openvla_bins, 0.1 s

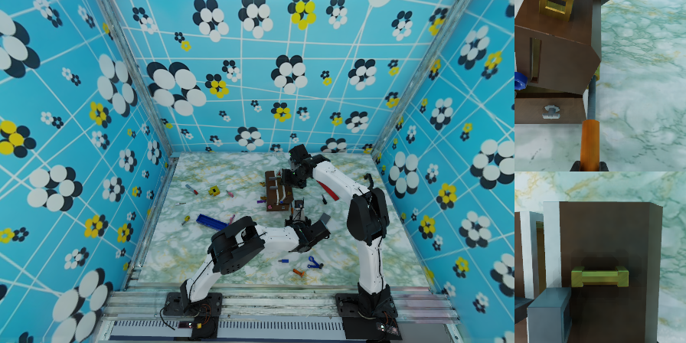R 135 56 958, -32 34 88, 94 18 27, 51. L 156 191 905, -3 -33 94, 100 -1 3, 12. Camera 883, -1 -64 -77

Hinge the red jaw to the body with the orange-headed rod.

128 128 128 128 128 128 31 128 126 129 128 128 128 0
